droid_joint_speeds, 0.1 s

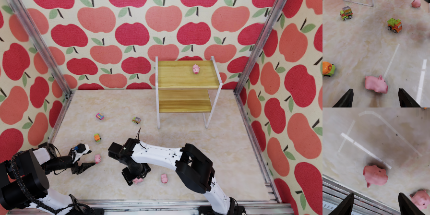R joints 65 122 97 -69 -5 29, 149 60 59, -11 -2 -99, 59 -81 -5, 67. L joints 34 91 38 -42 56 99, 249 301 58, 41 -72 -56, -88 -47 -4, 67. Camera -110 -40 890, 63 -1 -78, -2 -100 0

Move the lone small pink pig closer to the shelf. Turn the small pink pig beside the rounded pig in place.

[-0.10, -0.70, -0.90, 0.72, -0.08, -0.54, 0.26, -0.37, -0.31, 0.22, -0.22, -0.66, -0.40, 0.22]
